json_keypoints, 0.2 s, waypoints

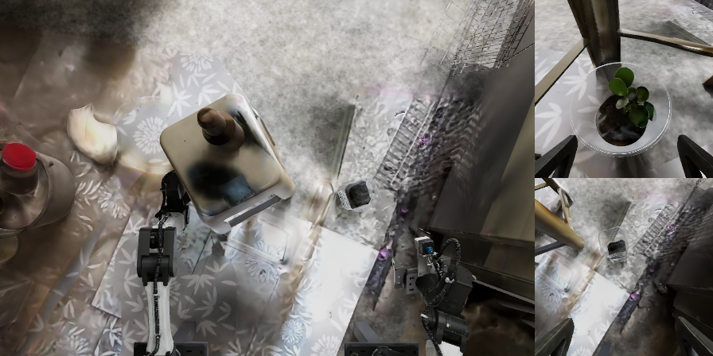R 295 -353 -13, 54 12 -84, 17 -99 -3, 94. L 553 205 -351, 62 -59 -51, -68 -73 1, 93. Camera 433 17 1220, 6 1 -100, 0 -100 -1
{"right": {"points": [230.7, -367.0, 87.7, 285.3, -296.7, -10.9, 304.7, -409.0, -14.4]}, "left": {"points": [478.4, 276.1, -289.9, 514.2, 163.8, -350.7, 591.5, 246.2, -352.3]}}

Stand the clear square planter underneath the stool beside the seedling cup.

{"right": {"points": [239.1, -368.5, 65.0, 300.6, -294.4, -26.5, 327.9, -405.1, -26.8]}, "left": {"points": [471.0, 289.3, -266.6, 507.6, 175.0, -323.6, 586.8, 257.0, -323.3]}}
